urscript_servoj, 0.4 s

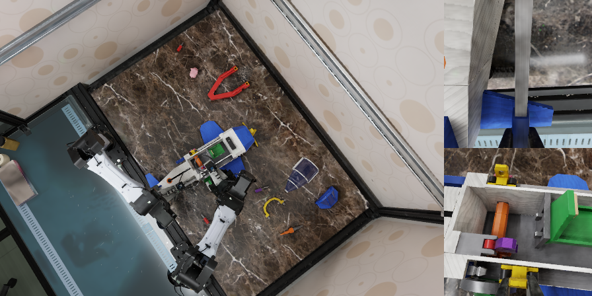R joints 23 99 61 -30 -42 -62, 292 -62 106, -2 72 -69, 100 3 0, 15. L joints -80 107 81 -66 1 -75, 59 -26 95, -2 3 -100, -10 -99 -3, 12. Camera 262 -157 1346, 9 12 -99, 81 -59 0
servoj([0.4070, 1.7348, 1.0711, -0.5303, -0.7253, -1.0761]) # right
rq_move(214) # right
servoj([-1.3998, 1.8620, 1.4149, -1.1515, 0.0137, -1.3074]) # left
rq_move(223) # left

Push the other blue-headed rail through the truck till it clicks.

rq_move(255) # right
servoj([-1.3508, 1.8853, 1.4405, -1.1246, -0.0226, -1.2825]) # left
rq_move(255) # left
